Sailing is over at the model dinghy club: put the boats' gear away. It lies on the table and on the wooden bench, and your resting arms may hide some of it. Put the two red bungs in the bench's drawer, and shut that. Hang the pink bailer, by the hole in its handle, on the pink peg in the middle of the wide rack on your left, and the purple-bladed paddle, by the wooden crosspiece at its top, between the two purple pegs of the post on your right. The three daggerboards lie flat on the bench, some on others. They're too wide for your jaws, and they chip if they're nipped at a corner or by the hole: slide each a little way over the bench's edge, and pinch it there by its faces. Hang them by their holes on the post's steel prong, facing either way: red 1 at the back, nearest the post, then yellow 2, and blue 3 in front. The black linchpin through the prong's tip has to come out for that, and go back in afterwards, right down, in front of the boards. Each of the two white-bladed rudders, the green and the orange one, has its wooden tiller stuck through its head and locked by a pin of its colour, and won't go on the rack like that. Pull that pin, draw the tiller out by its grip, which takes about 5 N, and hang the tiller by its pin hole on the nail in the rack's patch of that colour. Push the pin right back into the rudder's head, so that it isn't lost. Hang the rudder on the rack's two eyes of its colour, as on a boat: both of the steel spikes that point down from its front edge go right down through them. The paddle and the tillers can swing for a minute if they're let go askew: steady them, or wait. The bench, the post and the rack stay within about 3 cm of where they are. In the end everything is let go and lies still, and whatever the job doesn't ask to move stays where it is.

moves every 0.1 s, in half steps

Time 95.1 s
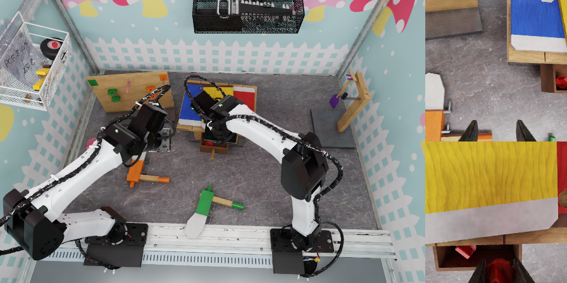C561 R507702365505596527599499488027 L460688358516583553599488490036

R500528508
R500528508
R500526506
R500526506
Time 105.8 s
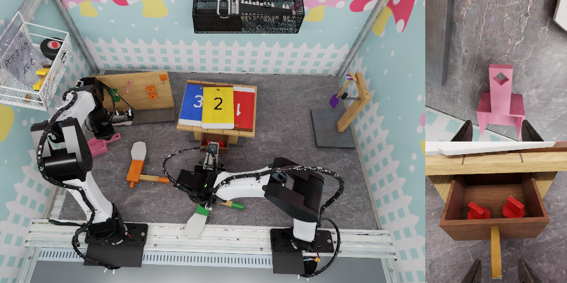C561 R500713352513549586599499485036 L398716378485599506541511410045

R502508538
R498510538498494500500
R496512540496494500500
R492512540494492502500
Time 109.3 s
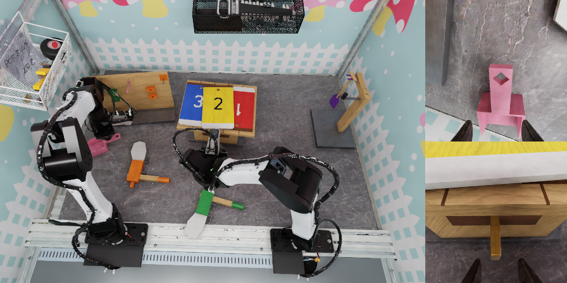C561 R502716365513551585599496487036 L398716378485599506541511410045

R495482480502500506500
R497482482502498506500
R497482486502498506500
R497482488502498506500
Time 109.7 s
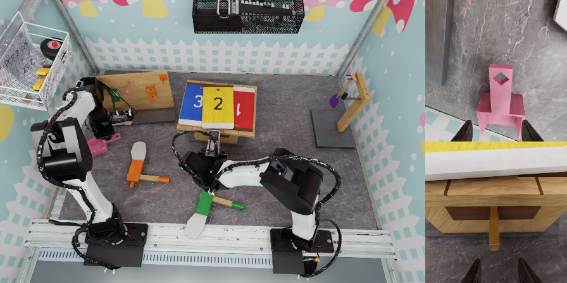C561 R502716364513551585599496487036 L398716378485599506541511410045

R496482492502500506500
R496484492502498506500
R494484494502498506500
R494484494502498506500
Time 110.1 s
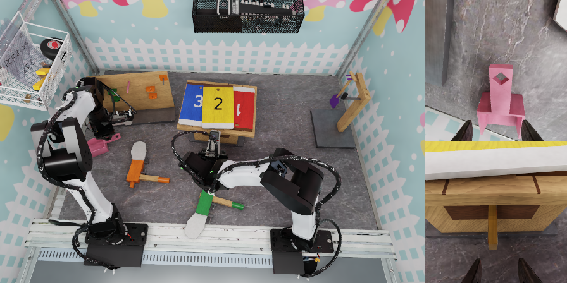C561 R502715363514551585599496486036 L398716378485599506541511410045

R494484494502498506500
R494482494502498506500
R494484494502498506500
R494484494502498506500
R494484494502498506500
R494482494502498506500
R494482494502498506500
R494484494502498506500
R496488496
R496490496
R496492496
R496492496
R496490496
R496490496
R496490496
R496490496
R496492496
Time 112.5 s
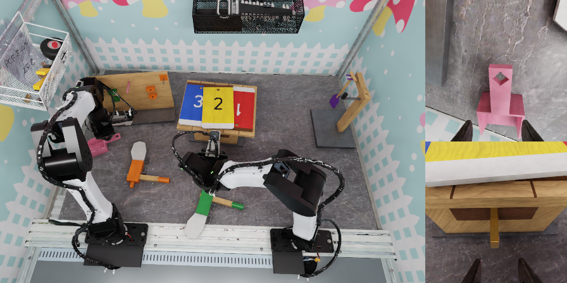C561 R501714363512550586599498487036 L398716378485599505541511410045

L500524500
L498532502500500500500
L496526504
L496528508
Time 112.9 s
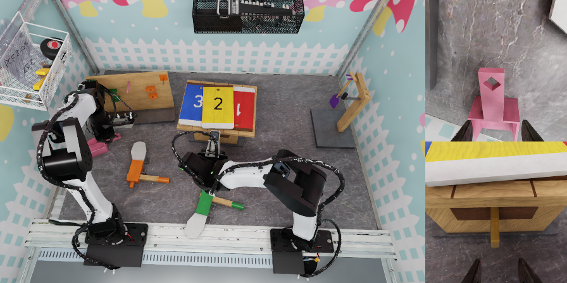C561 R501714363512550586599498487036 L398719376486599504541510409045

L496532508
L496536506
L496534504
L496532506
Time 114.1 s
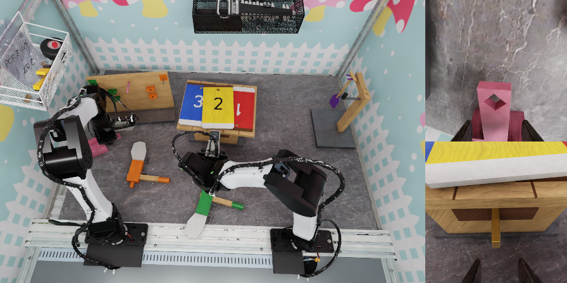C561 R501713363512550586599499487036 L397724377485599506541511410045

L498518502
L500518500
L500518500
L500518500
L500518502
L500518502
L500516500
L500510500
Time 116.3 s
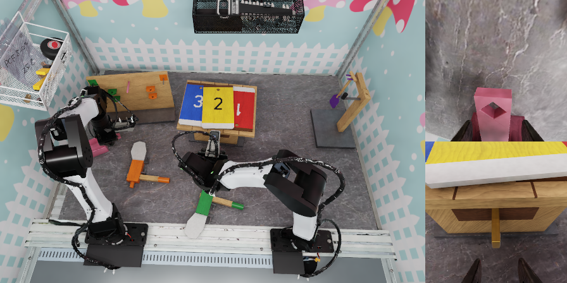C561 R501713363512550586599499487036 L397726377485599505541510409045

L500504502
hold
hold
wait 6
L500498502500500500460
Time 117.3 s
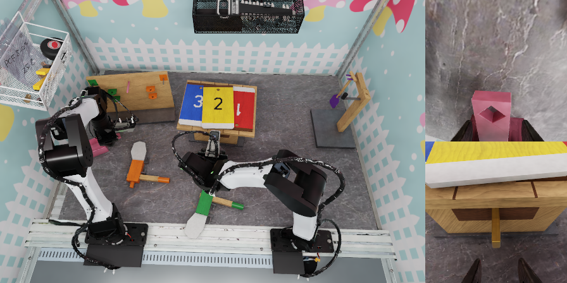C561 R501713363511550586599499487036 L397727377486599504541510409036

L500498502500500498460
L500498502500500498474
L500498504500500500478
L500498504500500500478
L500498504500500500478
L500498504
L500498504
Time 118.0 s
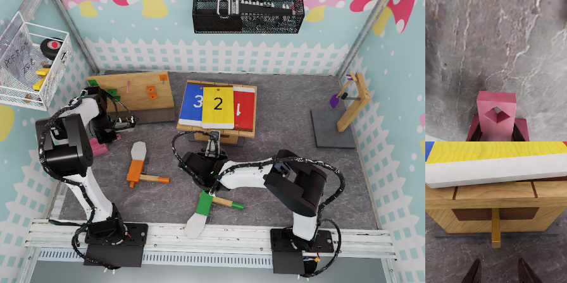C561 R501713363511550586599499487036 L397727377485599504541510409022

hold
hold
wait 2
L500490500
L502480500
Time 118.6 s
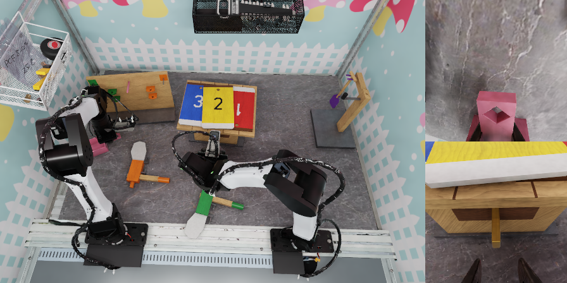C561 R501713363511550586599499487036 L397726378485599504541510409022

L508458494504498500490
L513438487506496502490
L523412475516488503490
L529388469528480505490
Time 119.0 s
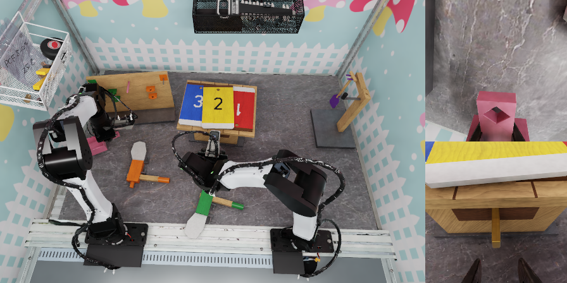C561 R501713363511550586599499487036 L398720377485599507543513411022

L538380458538474504490
L544390446538468502490
L541402442538466498490
L540408444540464496490
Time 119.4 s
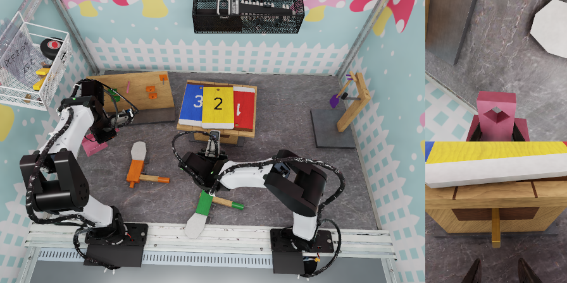C561 R501713363511550586599499487036 L405702370483595525553531421022

L536410448542462492490
L536412452544462490490
L533430468543464486490
L527450483541464484490
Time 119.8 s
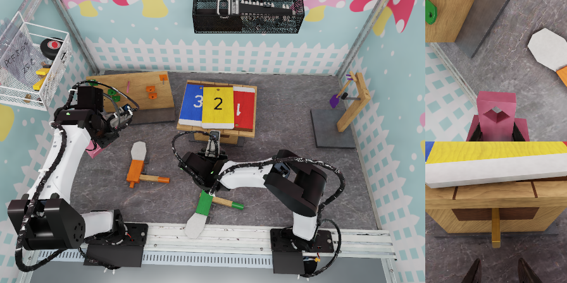C561 R501713363511550586599499487036 L411688363482589543565543438022

L520476509541464482490
L518488533545464480490
L516492549551466478490
L517486559557468475490
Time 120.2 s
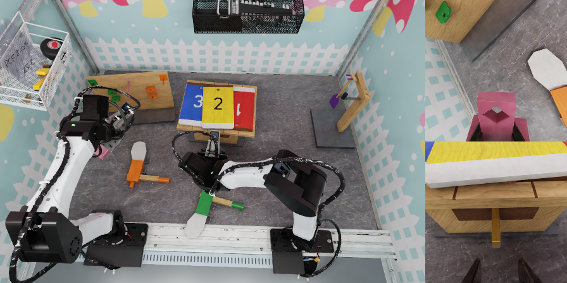C561 R501713363511550586599499487036 L414691364482584552577544455022

L517476565561470473490
L517470571563470473490
L519466571565472471490
L519464571565474469490
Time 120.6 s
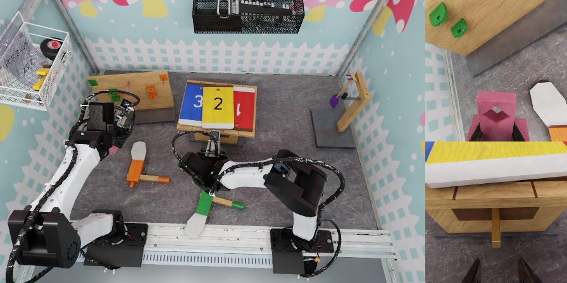C561 R501713363511550586599499487036 L417693371484574565587542473022

L519462569565474467490
L517456571566476465490
L519454571566478463490
L519458569564478461490
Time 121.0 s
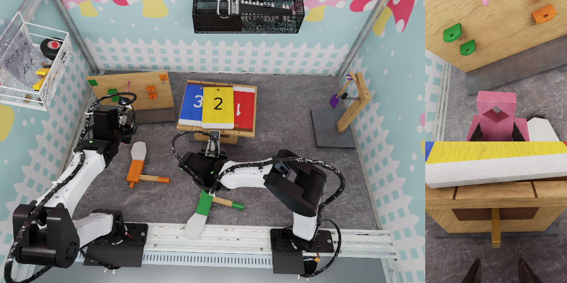C561 R501713363511550586599499487036 L420695379486561578594532491022

L521458567564482459490
L521456565564482459490
L519452563564484459490
L521446563562486459490
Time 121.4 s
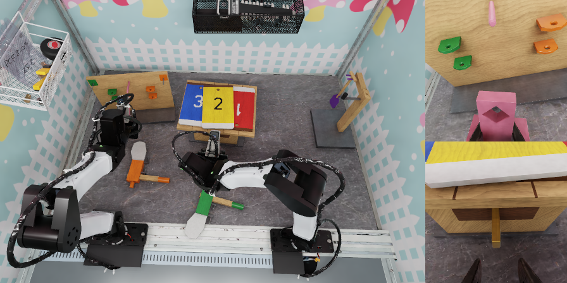C561 R501713363511550586599499487036 L423697387489548587599517503022

L514442547553490470490
L510440542545492476490
L506442536539494482490
L506452534533496484490
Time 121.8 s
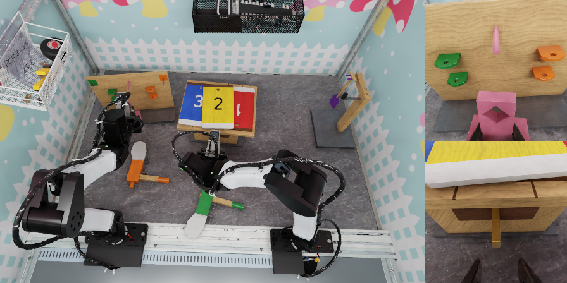C561 R501713363511550586599499487036 L424696393490538592599507508022

L503458524528496489490
L501454522526498491490
L501452522524498493490
L501456524522498493490
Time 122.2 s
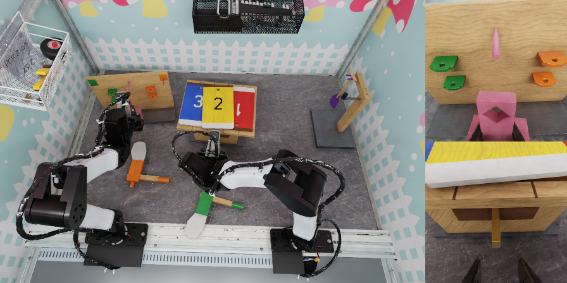C561 R501713363511550586599499487036 L424697395490536593600504509022

L503456526520500495490
L503452526522500495490
L503450524522500495490
L501450520522498495490
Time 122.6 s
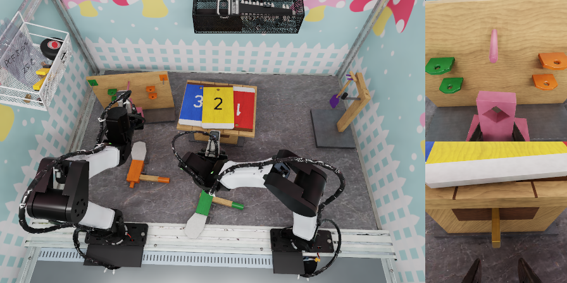C561 R501713363511550586599499487036 L425697397490536593600504509022

L501450516520498495490
L501450514520498495490
L501452512520500495490
L500454510520500495490
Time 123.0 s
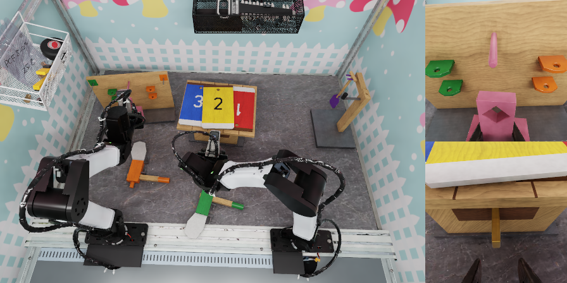C561 R501713363511550586599499487036 L425697397490535593600504509022

L500454510520500495490
L498454510520498495490
L498454510520498495490
L498456510518498495490
L498456510518498495490
L500456510518498495490
L500456510518500495490
L500456510518500495490
L500456510518500495490
L498456510518498495490
L498456510518498495490
L498458510518498497490
L498458508518498497490
L498460508516498497490
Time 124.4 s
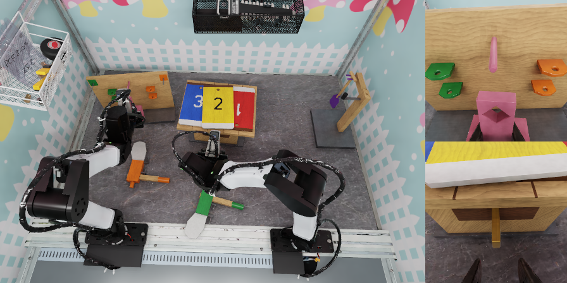C561 R501713363511550586599499487036 L425696398490534593600503509022

L500462508516500497490
L500464508516500497490
L500464508516500497490
L498464506514498497490
L498466506514498497490
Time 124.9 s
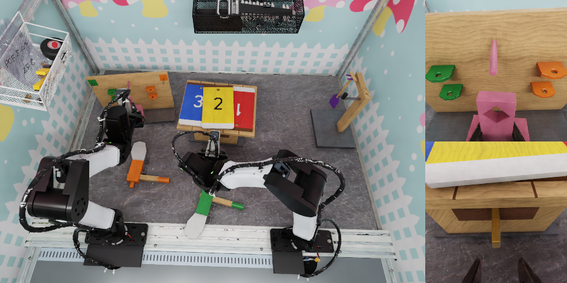C561 R501713363511550586599499487036 L425695398490533594600503509022

L498468506514498497490
L498468506514500497490
L500466506514500497490
L500468506514500497490
L498468504514498497490
L498468506514498497490
L498468504514498497490
L500468506514500497490
L500468506514500497490
L500468504514500497490
L498468504512498497490
L498468504512498497490
L498468504512498497490
L500468504512500497490
L500468504512500497490
L500470504512500497490
L500470504512500497490
L498470504512498497490
L498468504512498497490
L498470504512498497490
L500470504512500497490
L500470504512500497490
L500470504512500497490
L500468504512500497490
L500470504512500497490
L500468504512500497490
L498470504512498497490
L498468504512498497490
L498470504512500497490
L500470504512500497490
L500470504512500497490
L500470504512500497490
L500470504512500497490
L500470504512500497490
L498470504512500497490
L498468504512500497490
L500472504512498499490
L500474504510498500490
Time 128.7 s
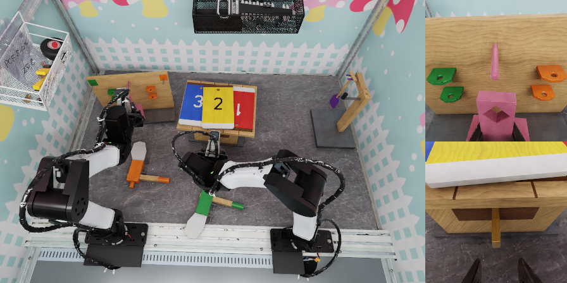C561 R501713363511550586599499487036 L425694398491532594600502509022

L500474502510500500490
L502478502508500498490
L502478502508500500490
L500478502508500500490
L502478502508500500490
L502478502508500500490
L502478502508500500490
L502478502508500500490
L502478502508500500490
L502480502508500500490
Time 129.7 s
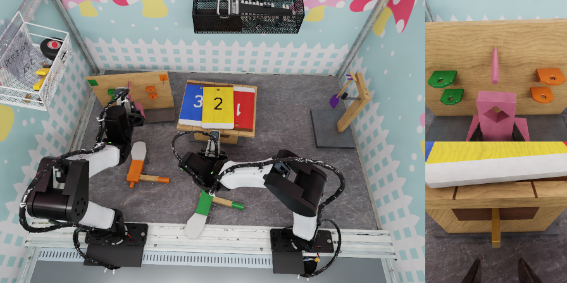C561 R501713363511550586599499487036 L425693398491530595600502509022

L500482502506500500490
L500488500
L500494500
L502496500
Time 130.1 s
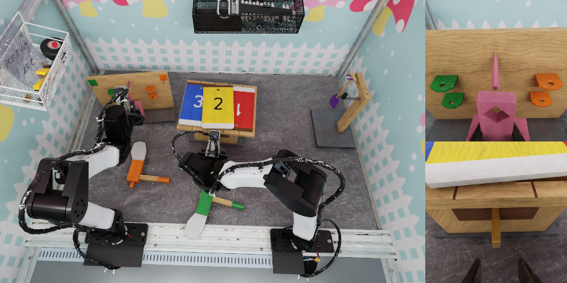C561 R501713363511550586599499487036 L425692399491528595600501509022

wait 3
L500498502502498500490
L498498502502494500490
L496498506502488500490
L494502508500484500490
L496504508500486500490
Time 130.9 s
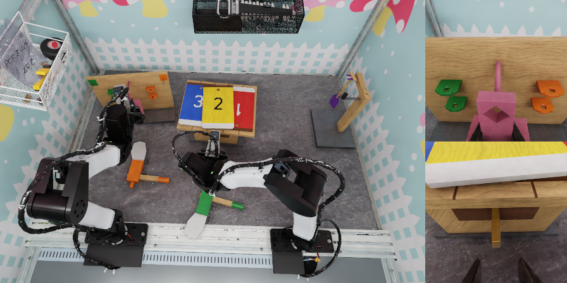C561 R501713363511550586599499487036 L424689399487526596599501514022

L494512506496486500490
L494522504494490500490
L496522502494494500490
L498526502492496500490
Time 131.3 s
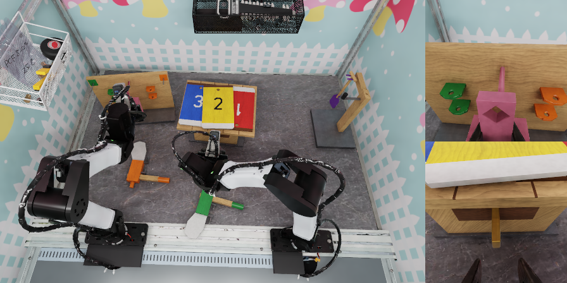C561 R501713363511550586599499487036 L424688400483525595598501517022

L500524500492498500490
L500524500494498500490
L500524500494498500490
L500524500492498500490
L502524500492498500490
L502526500492498500490
L502526502492498502490
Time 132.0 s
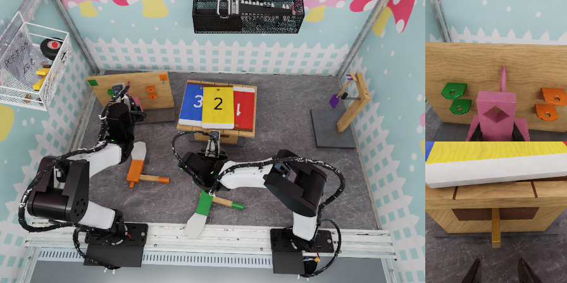C561 R501713363511550586599499487036 L424688400482525595598501518022

L502524502492500502490
L502524502492500500490
L502524502494500500490
L502524502494500500490
L502524500492500500490
L502524500492500500490
L502524500492500500490
L502524500492500500490
L502524500492500500490
L502524500494500502490
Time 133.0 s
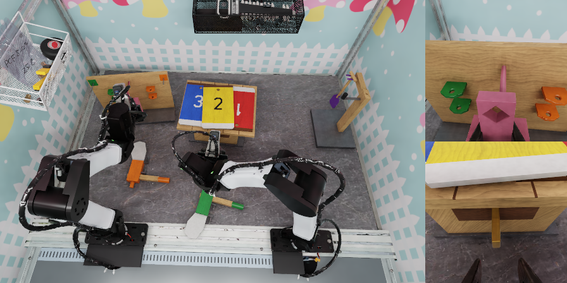C561 R501713363511550586599499487036 L424689400482526595598501518022

L502520500494500502490
L502512500
L500506498
L500506498
L500506498
L500506498
L500506498
L500506498
L500506498
L500506498
L500506498
L500506500
L500506500
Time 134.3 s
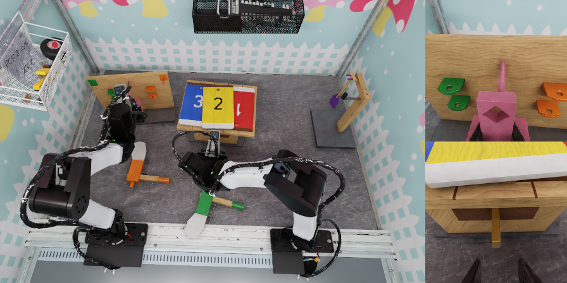C561 R501713363511550586599499487036 L424691400482527595598501518022

L502506502
L502504502
L502502502
L500500504
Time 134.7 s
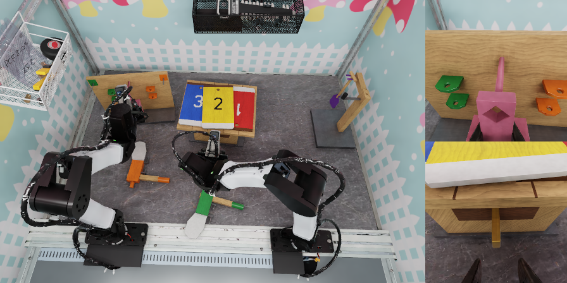C561 R501713363511550586599499487036 L424692400482528594598502518022

hold
hold
L500496502
L500494502
L500494502
L500494502
L500494502
L500494502
L500496502
L500496502
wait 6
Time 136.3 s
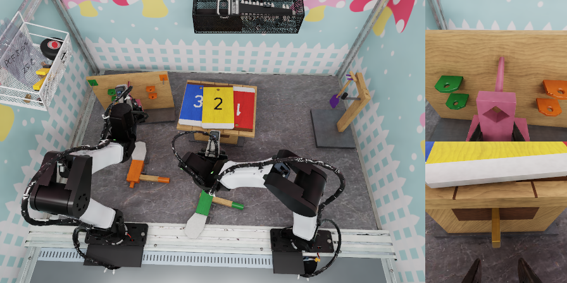C561 R501713363511550586599499487036 L424692401482528594598502518022

hold
L500498504
L500498506
L498498510
L498500510
L499500512
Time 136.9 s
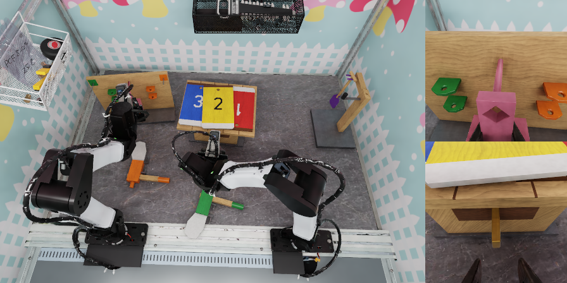C561 R501713363511550586599499487036 L424692402482528594598502518022

L497500512
L497498514
L499498516
L499502516
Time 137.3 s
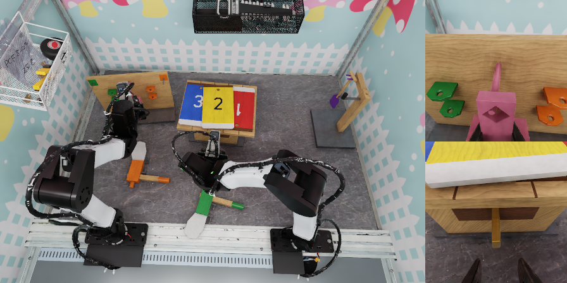C561 R501713363511550586599499487036 L425692404481528594598502519022

L499502518
L497504518
L497504514
L495504514
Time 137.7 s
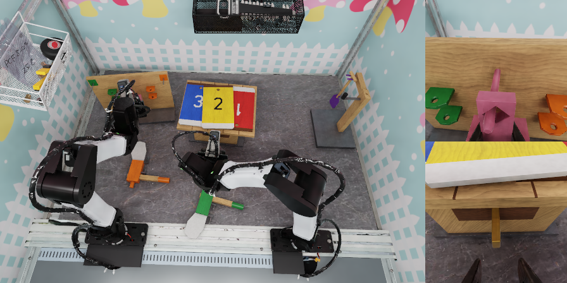C561 R501713363511550586599499487036 L424693407481527594598502519022

L495506514
L497504514
L497506512
L497508512
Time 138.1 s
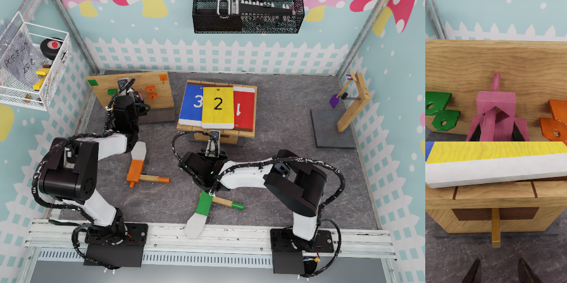C561 R501713363511550586599499487036 L424693409481527594598502520022

L496508510
L496510506
L498508502
L498508500
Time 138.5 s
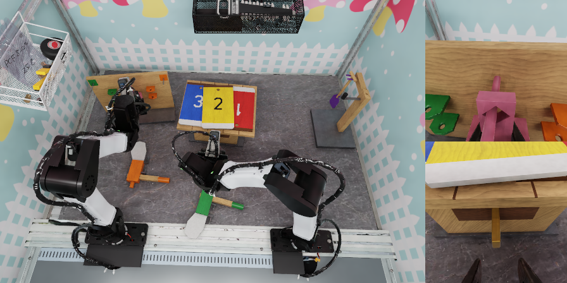C561 R501713363511550586599499487036 L424693410480527594598502520022

L498508500
L498508500
L498508500
L498508500
L498508500
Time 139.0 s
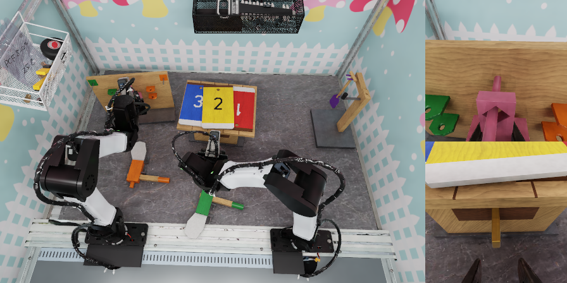C561 R501713363511550586599499487036 L424694410481527594598502519022

L500506498
L502504498
L502504498
L502504498
L502504498
L502504498
L502504498
L500504498
L502504498
L502504498
L502504498
L502504498
L502504498
L502504498
L500504498
L500504498
L502504498
L500504498
L500504498498502500516
L500504498498502500516
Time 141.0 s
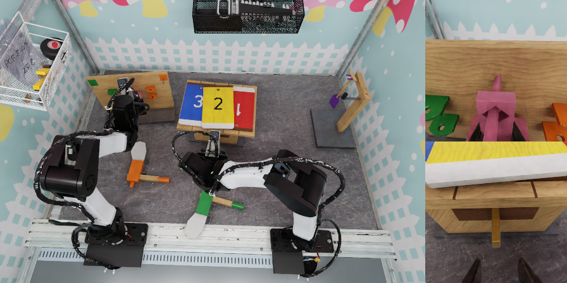C561 R501713363511550586599499487036 L424694410482527595598502518029

L500504498498502500514
L498504498
L496504496
L494504496
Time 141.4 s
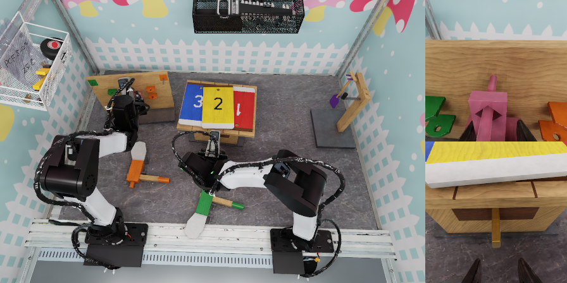C561 R501713363511550586599499487036 L425694410483527595599502517037

R502500496498496496500 L496502490
R502502492494494494500 L497500484
R505504480485484489500 L500494466
R507506468479476483500 L504486450500496500500
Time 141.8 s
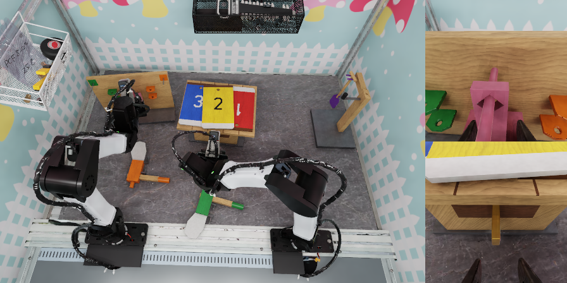C561 R501714362510552585599496490036 L424695408483528594599502517037

R508506458473468477500 L505474440
R506510452469462473500 L507468442504494500500
R506516448467458471500 L504478454502494500500
R509522444465456472500 L498492464500492500500
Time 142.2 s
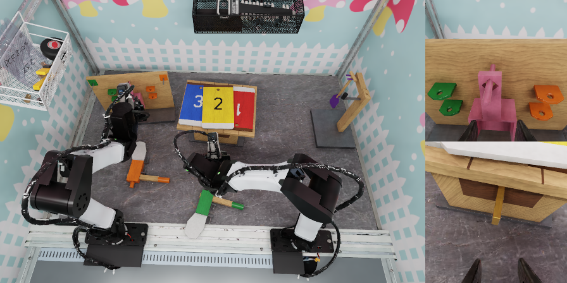C561 R502713356503562578599486508036 L426690401484525595599502516037

R509524442465456472500 L495502476496492500500
R509522442465454472500 L493504482496494498500
R507520442467452473500 L493500486498494498500
R509522440467450475500 L493496488
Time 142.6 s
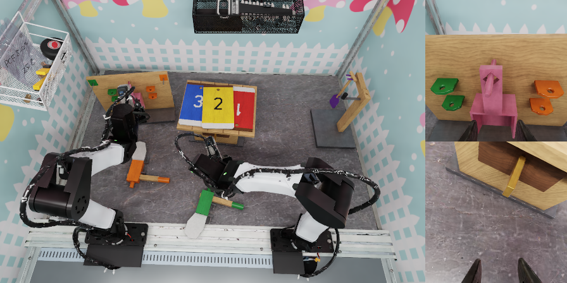C561 R504714349496573568593478530036 L426691400483527595599503516037

R509522440467450477500 L493498488
R509522440465450478500 L493498488
R509520440467448479500 L493498488
R511520439467448481500 L493496488
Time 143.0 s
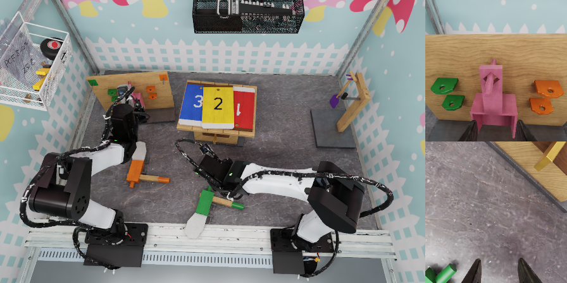C561 R505716341488583555581476554036 L426691400483527595599503517037

R513518437467446483500 L493496488
R513518437467446485500 L496496490
R513518437467446487500 L498498492
R513520437467446489500 L498500492
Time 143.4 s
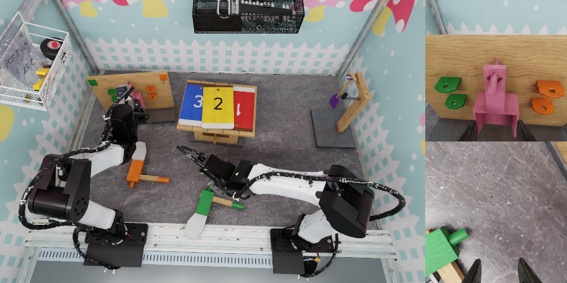C561 R506717333482590539564480575036 L426690399482527595598502518037

R513522433468446491505 L498500494
R513522433470450493505 L498500494
R511518443476460497500 L500500494
R510516450480466499500 L500500496
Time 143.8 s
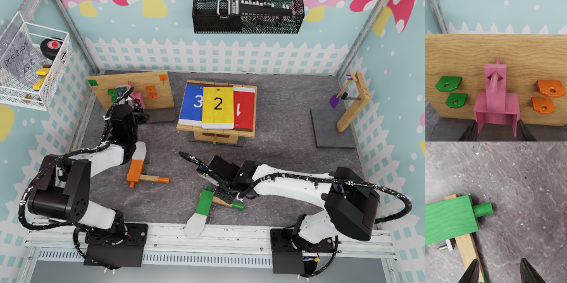C561 R508719326479595524546488588040 L426691399482527595598502518037

R508514458482472501500 L500500496
R506514462484476501500 L500498496
R504512466486480501500 L500500496
R505510468486482501500 L500500496
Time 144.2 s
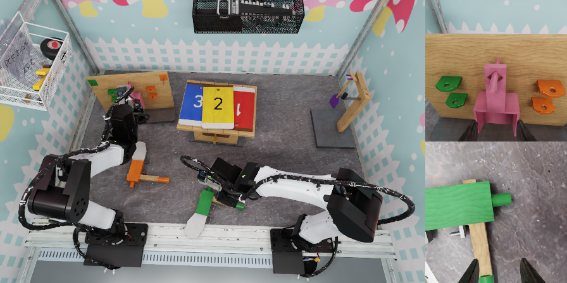C561 R509720321477596517536492593040 L426691399482527595598502518037

R505508474488486501500 L500498496
R505508476488486501505 L500498496
R507510474488486501505 L500500496
R507510474488488501500 L500498496
